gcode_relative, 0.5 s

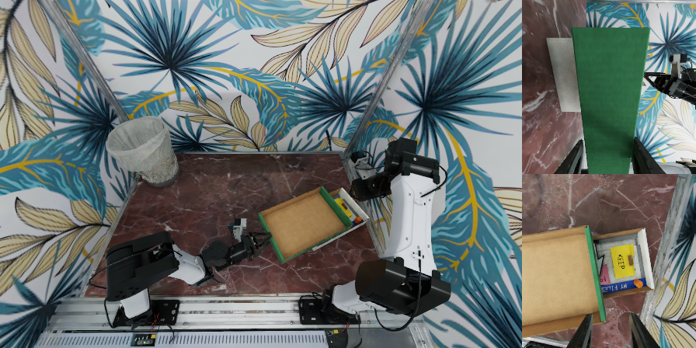R 312 -396 264, 38 6 -92, 25 -97 4, 34. L 205 -97 129, 44 -90 -2, 1 -2 100, 43. Camera -38 -64 798, 62 -1 -78, -1 -100 1

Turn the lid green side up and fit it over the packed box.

T1 G91 G1 X-2.1 Y-15.4 Z33.3 A4.4 B-13.5 C-6.3 S30.2
T2 G91 G1 X3.1 Y-7.5 Z26.3 A9.2 B-18.4 C-0.9 S31.9
